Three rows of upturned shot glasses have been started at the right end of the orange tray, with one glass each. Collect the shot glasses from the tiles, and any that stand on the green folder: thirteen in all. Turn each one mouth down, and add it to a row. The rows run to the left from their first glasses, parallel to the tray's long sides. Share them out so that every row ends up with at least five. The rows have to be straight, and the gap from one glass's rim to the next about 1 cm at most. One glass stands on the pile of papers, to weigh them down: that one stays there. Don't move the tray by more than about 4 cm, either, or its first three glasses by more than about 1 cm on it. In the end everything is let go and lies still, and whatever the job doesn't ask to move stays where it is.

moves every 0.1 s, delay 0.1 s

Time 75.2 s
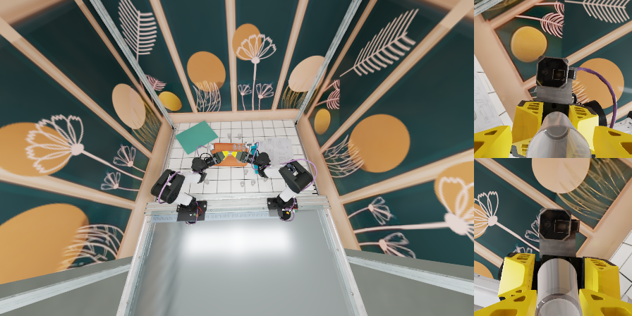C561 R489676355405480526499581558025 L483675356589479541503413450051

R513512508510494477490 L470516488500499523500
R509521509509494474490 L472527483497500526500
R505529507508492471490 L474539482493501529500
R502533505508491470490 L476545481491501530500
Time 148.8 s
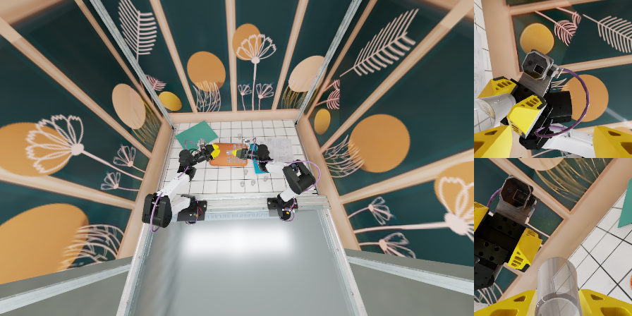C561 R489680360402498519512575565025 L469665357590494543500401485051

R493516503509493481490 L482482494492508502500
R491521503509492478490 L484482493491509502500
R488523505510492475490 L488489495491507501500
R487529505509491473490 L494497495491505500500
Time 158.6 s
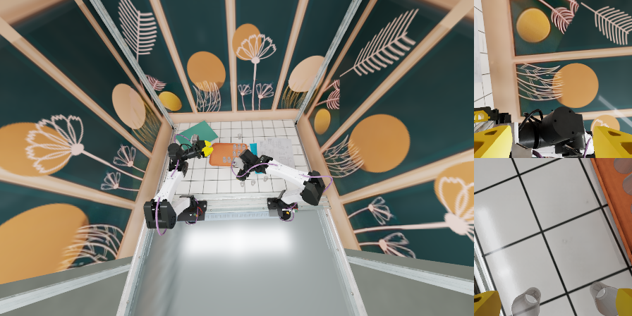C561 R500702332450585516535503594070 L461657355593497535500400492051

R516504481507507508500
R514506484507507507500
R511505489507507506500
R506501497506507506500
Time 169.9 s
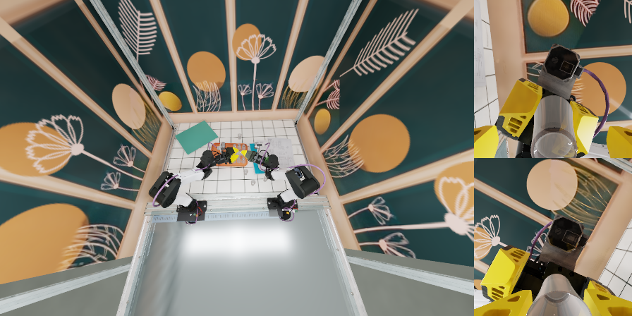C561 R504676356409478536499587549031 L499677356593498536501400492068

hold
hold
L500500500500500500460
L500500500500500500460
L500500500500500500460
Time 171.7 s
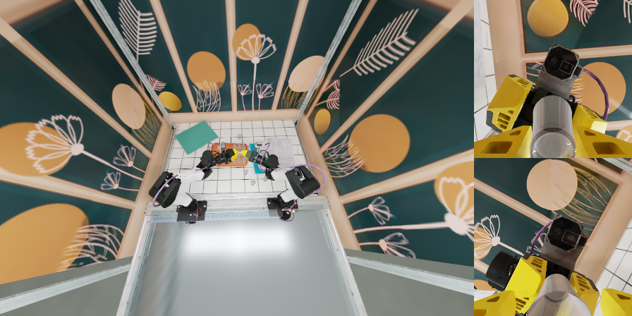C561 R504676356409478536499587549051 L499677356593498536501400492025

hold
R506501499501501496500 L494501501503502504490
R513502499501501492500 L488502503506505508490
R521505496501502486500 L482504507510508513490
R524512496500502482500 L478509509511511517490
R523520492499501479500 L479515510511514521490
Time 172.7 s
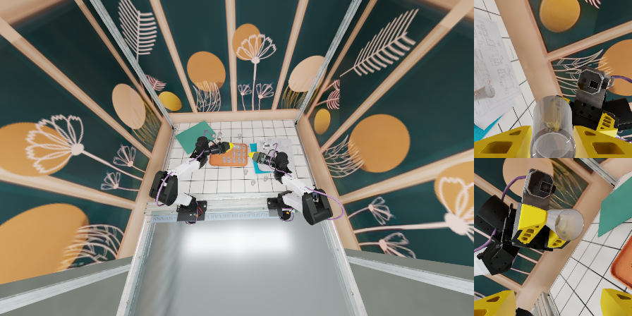C561 R517676352409498541523580556051 L491673367596512527521410463025

R520525487496500477500 L487535507505517523490
R521522486497500478500 L487533506505517522490
R521523484497500478500 L486533505505516522490
R521523483497500478500 L486533504504516522490
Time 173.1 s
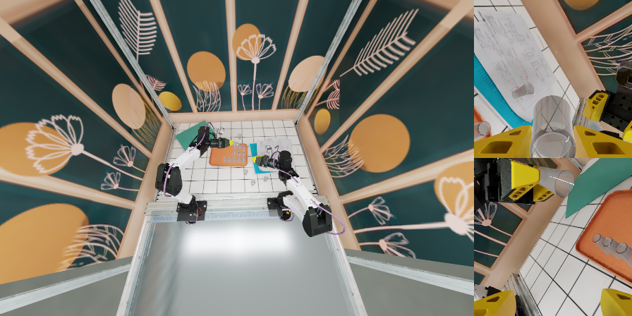C561 R523682348412518543541573555051 L489678376594529519535423446025

R521522481497500478500 L485533503504516522490
R522521482498501478500 L485532504503515522490
R523521483498502478500 L483533504504513522490
R523521483499502477500 L483533504503513522490
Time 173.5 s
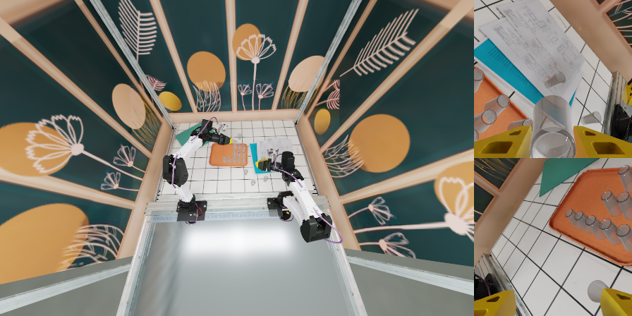C561 R529687343417535544555563555051 L488681383588545512540440430025

R523520483499502477500 L483533504503512523490
R523519483499502477500 L484531505503512523490
R524519483499503477500 L484531504503512523490
R523520483500503477500 L485532503503512523490
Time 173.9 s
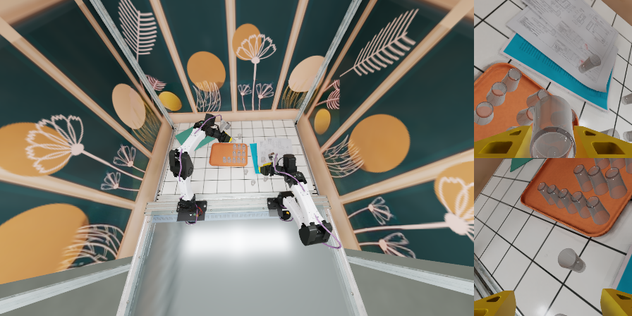C561 R535693338426550545567549555051 L486686391579560511541461418025

R523520484500503478500 L485533503503512523490
R523521484500503478500 L486534502502512523490
R522522484499503477500 L488534501502512523490
R520526484498503477500 L490535499502512523490
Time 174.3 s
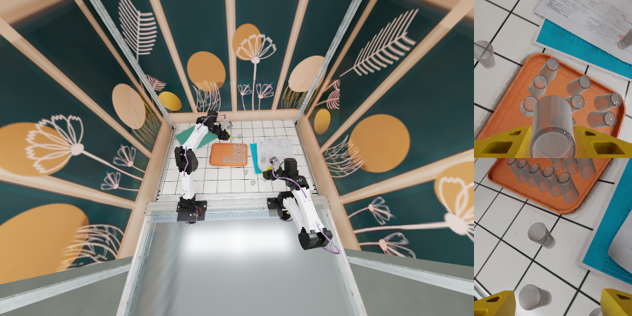C561 R541698333439562550577532555051 L484691399567573515538483409025

R520528486498503478500 L489536497502512522490
R518524490497504483500 L489530492498509517490
R517524493497505484500 L489529491497507516490
R514522495497505485500 L490527491497506515490
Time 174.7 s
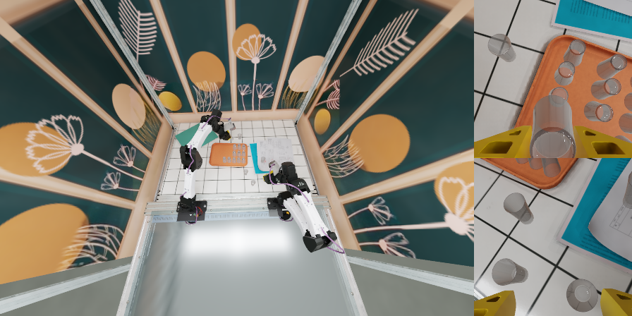C561 R544704329451570551582517555051 L483696404555582518530501405025

R512521495498504486500 L492527491497506514490
R512519497497506488500 L493527490496506512490
R512516500498507490500 L492526489495505511490
R510515501498507491500 L492525488495504510490
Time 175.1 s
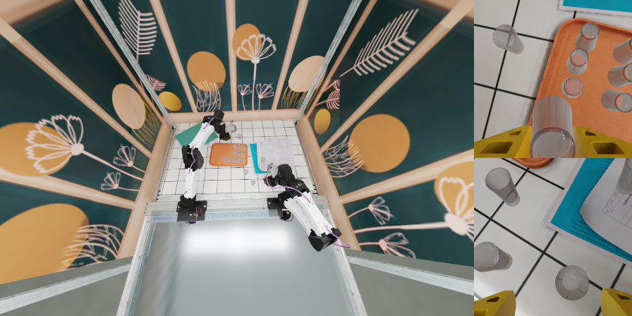C561 R546709328459575551582507556051 L483700406547586521524510403025

R508514502498507492500 L493524488495503509490
R507512503499506493500 L495525487495503509490
R506509504499506494500 L495525488494503508490
R505506505499506496500 L495520488494502505490
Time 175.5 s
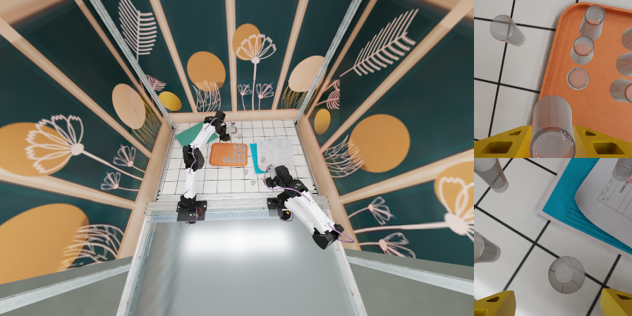C561 R547713327465578551583501555051 L482702406541589522519515403025

R504504505499505497500 L495517488493501504490
R503503505499505498500 L495517488492500503490
R502503504499504499500 L495516488492499502490
R502503504499504499500 L496515487492499502490
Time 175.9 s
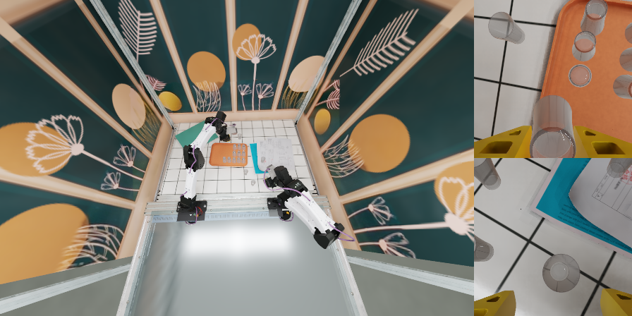C561 R547713327467579552584499554051 L482703406539589523517517403025

R502502504499504499500 L496514488492499502490
R501501504499503499500 L497508491494499501490
R500500503 L498505492495499500490
R499498503 L498505493496499500490
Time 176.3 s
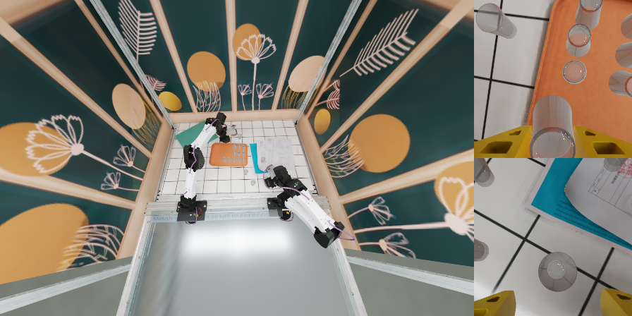C561 R548715328470580551586499552051 L481706405538590520517514403025

R499497502 L499504494496500500490
R499498501 L499501496
L500498498
L501497500
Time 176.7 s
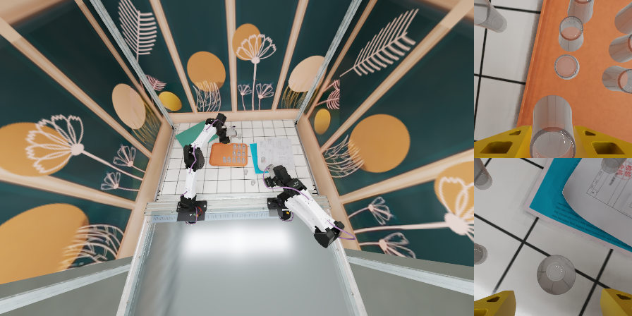C561 R548714328470580552586499551051 L481707403537591517517511402025

L502497502
L502497502
L502497502
L501498502
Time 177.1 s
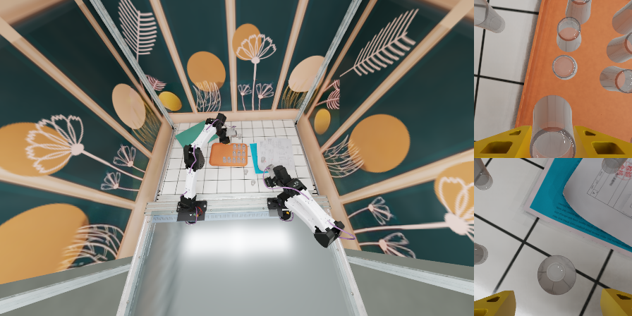C561 R548714328470580552586499551051 L481707403537591517517511402025

hold
hold
hold
hold
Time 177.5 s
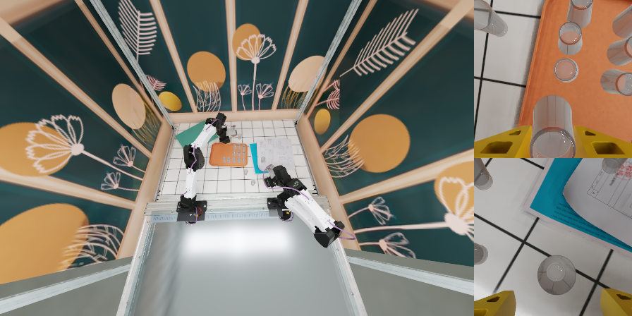C561 R548714328470580552586499551051 L481706403538591517517511402025

hold
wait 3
R499510502497500499495 L501515500496500502490
R498519504494500497495 L501528501493500503490
R497524505492500496500 L501535501492500504490
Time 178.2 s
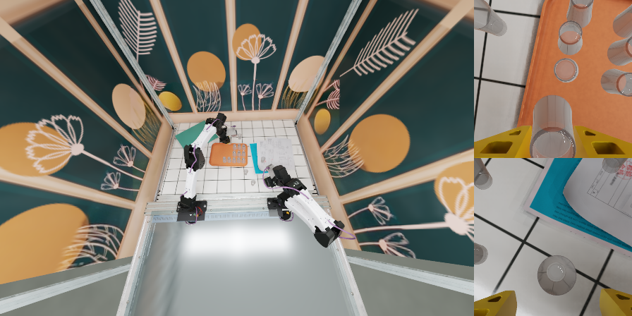C561 R548715328470580552586499551050 L481707403538591517517511402025

R497526504492500497500 L500535499491500504490
R498524504494500498500 L500526498493500503490
R498520504495500499500 L500517500496500502490
R498517503496500499500 L500513499496500502490
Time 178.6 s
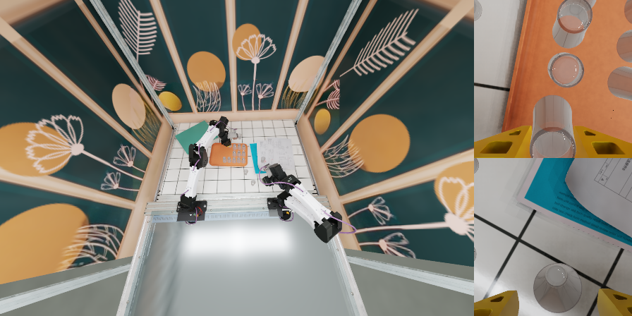C561 R546721330475586544586499551047 L482720404535594508517502401025

R499513501497500499500 L500508499497500502490
R500512500 L500508498
R501512499497500499500 L499509496
R501514498496500499500 L499510496
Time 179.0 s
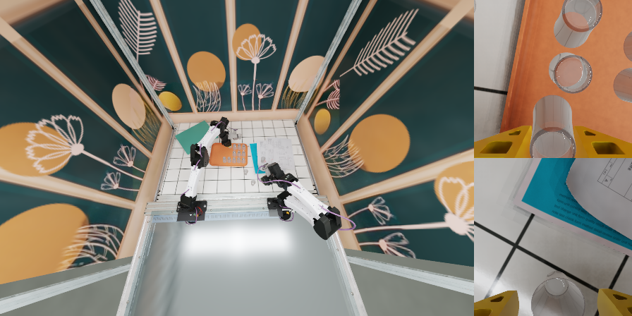C561 R546723332475587543586499551047 L482722405534594506517501401025

R501515498495500499500 L499513496
R501514498496500499500 L500515497498500501490
R501513497496500499500 L501512499
R502511496497500499500 L502508502
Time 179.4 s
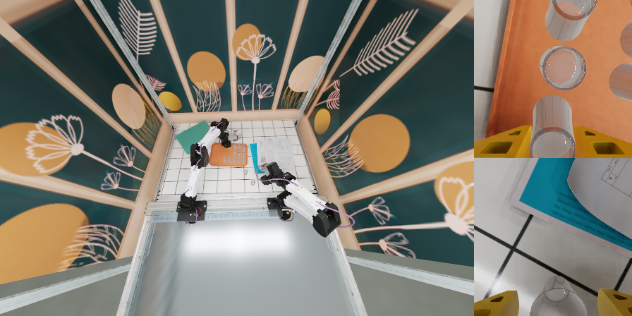C561 R545725333477588541586499551047 L481725403533594503517498402025

R503510496 L502508501
R503509495 L501508501
R503509494 L501507500
R503509494 L502506501
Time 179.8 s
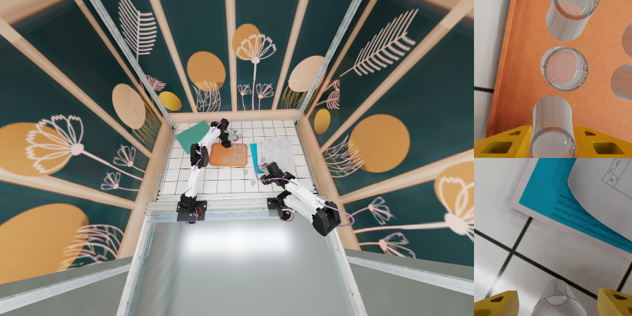C561 R545726333477588541586499551047 L481725403533594504517498402025

R503509494 L502506501
R503507495 L502504501
R502504497 L501502501
R501501498
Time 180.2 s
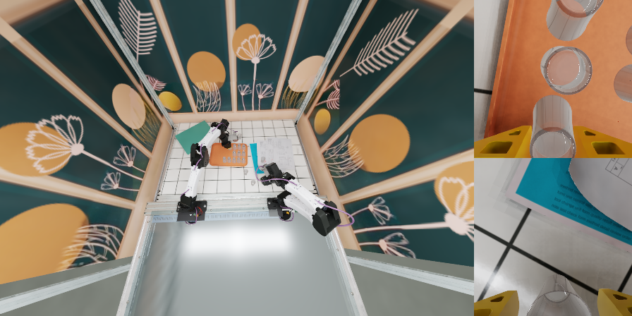C561 R546728332478589539586499551047 L482727404533594504517498402025

hold
hold
hold
hold
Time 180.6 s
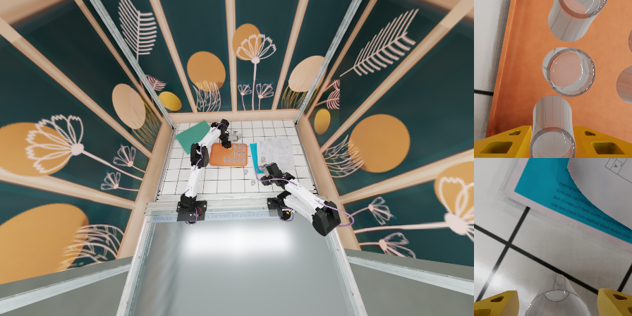C561 R546728332478589539586499551047 L482727404533594504517498402025

R500501499499500500471 L500499499499500501540
R500501499499500500471 L500499499499500501540
R501501499499500500485 L500499499500500501532
R500500499500500500488 L500499500500500501507
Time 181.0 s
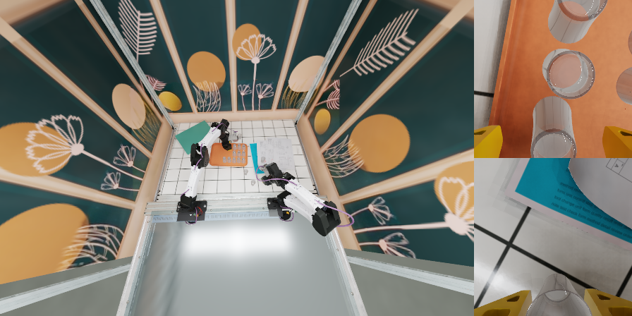C561 R546728332477589539586500551031 L482727404533594504517498401064

R500500499500500500488
R500501499500500500488
hold
L498501499
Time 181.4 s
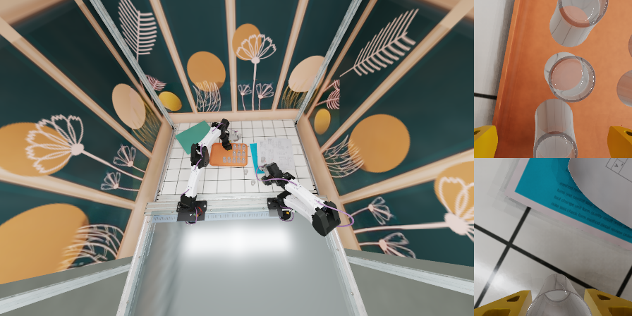C561 R546728332477589538586500551031 L483726404533594505517499401069

R500487499504500502490 L498488498500500500500
R500472500509500504490 L498473498502500500500
R499463500508500511490 L498463497500497492500
R498458501504500516490 L498459496497494485500
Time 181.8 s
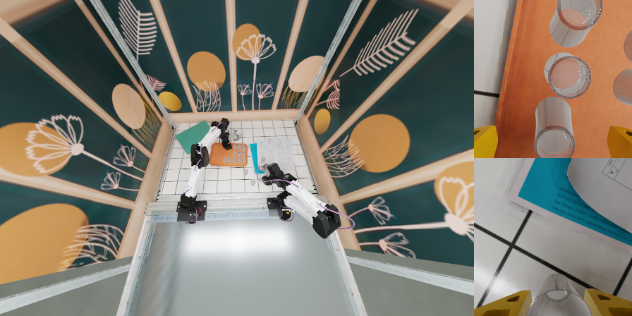C561 R546725332475587542586501551031 L483724404534594505517499401069

R494457504501499520490 L498456490493491479500
R488456505500496522490 L498447487493490475500
R482457504500493524490 L498440485494489473500
R478456505501492525490 L503436486497489470500
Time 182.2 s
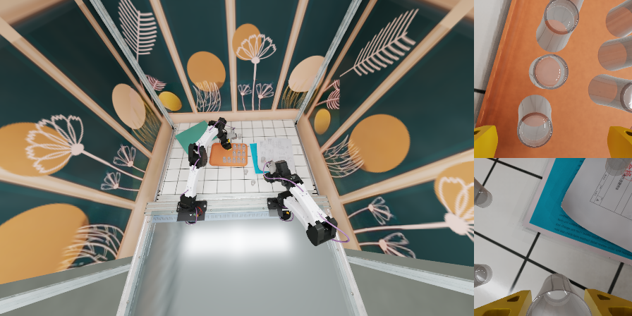C561 R546715334462580546587515546031 L482719400545589498524486404069

R475457507501492525490 L507437485499489469500
R473458508501493526490 L509441485500489469500
R473457511502494526490 L509443486500489468500
R473455515503495527490 L508444486501489468500
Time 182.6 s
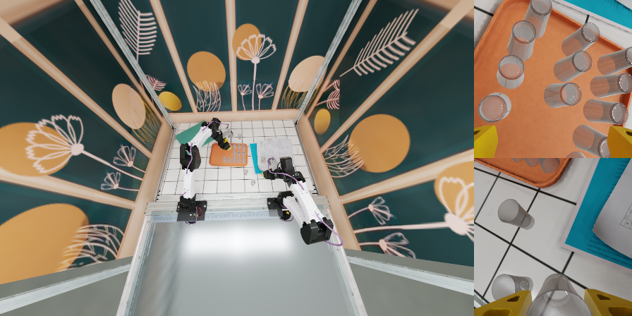C561 R541707335443571541580535549031 L482709392563577497532470410069

R471452520505496528490 L507444486501489468500
R471451522506497528490 L506444485502489468500
R470450523506498528490 L507444484502490468500
R470451523506498529490 L506444483503490468500
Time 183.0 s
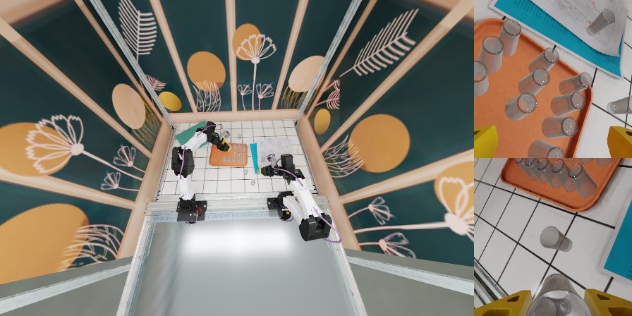C561 R536701338429560538570552549031 L483703386577563500535457417069

R470454523505498529490 L506444482503490468500
R469458520505497528490 L505444481503490468500
R469461519504497528490 L505444481504490468500
R469460519505497528490 L505443480505491468500
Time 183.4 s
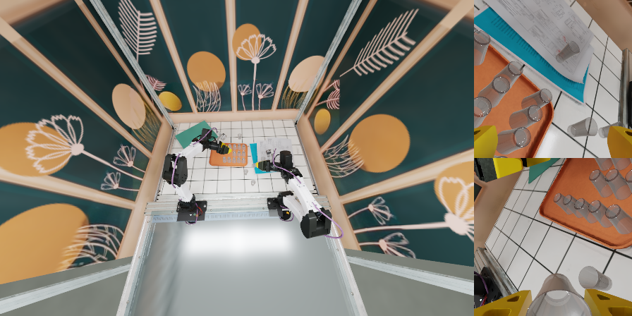C561 R527692344416538539554569548031 L484697376590542508535439428069

R470458520506498528490 L505443478506491468500
R470457521506498528490 L505441477507490469500
R470455520507499529490 L507440473507491469500
R471453519509499530490 L506439471507490468500
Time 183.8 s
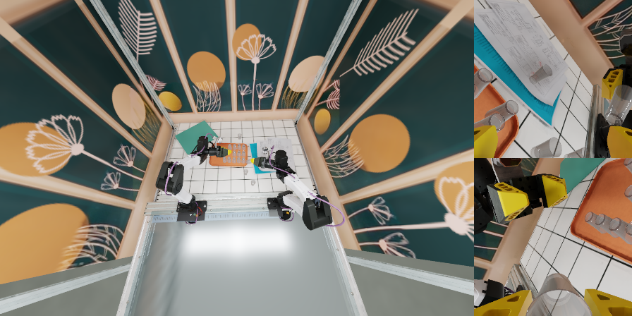C561 R519689350409520537537582544031 L485693369596521518528426439069

R471453517509500530490 L504439473508487468500
R472452517510502530490 L502440473507485468500
R475453513510503529490 L502441477508485470500
R479455510510504528490 L502442482509485471500
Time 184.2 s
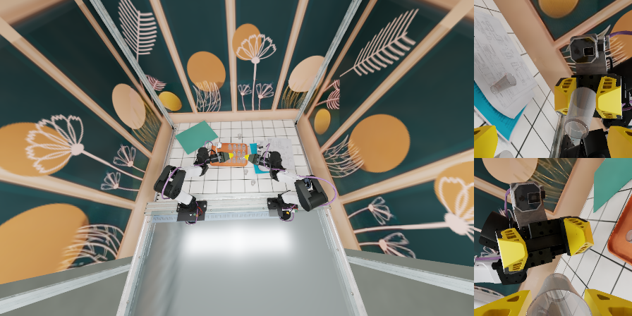C561 R508686354406501534516589542031 L490688359597503526516416448069

R490459507510505522490 L504450491510489477500
R498463505510505516490 L504458496510492483500
R503466504510505511490 L502468500509495488500
R503474503508504508490 L502476502508496491500
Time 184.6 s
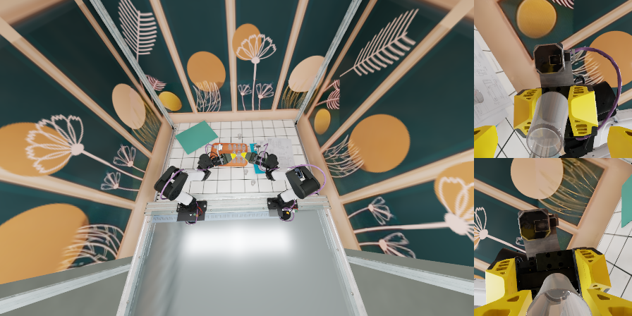C561 R504681356407486535503589545031 L494682355594489531507414449069

R502480503506503506490 L503476502509497492500
R501481502505503506490 L503474501510498492500
R501484502505502505490 L502472500511498492500
R500488501504501503490 L502473500511498493500
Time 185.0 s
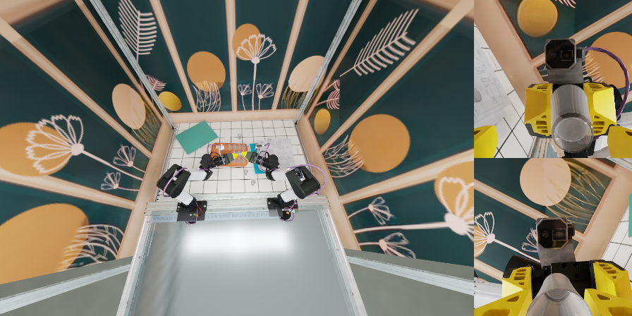C561 R505678356409481536501588547031 L497683356595489531506413451069

R500492502503501502490 L503474499510498493500
R499495502 L502475500510498493500
R499497502 L500476500510498493500
R499498501 L497476501510497493500
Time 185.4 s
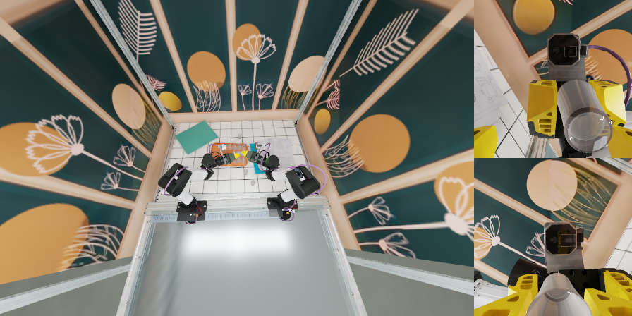C561 R505676356410478537499587550031 L499683355595489529505413451069

L495475500510497493500
L495474499510497493500
L495474499510497493500
L495474499510497493500
R499502500 L495475499510497493500
